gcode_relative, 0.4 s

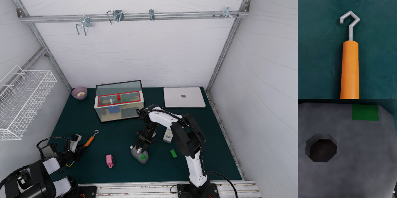R 191 -17 90, -56 44 -70, -62 -79 0, 33. L 241 333 23, 73 -34 -59, -42 -91 1, 32. Camera -129 -75 856, 67 0 -74, -2 -100 -2

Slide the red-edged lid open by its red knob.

T1 G91 G1 X11.9 Y-12.9 Z27.4 A1.2 B-5.2 C4.6 S33.9
T2 G91 G1 X0.6 Y-5.8 Z49.4 A0.8 B2.9 C1.8 S31.7
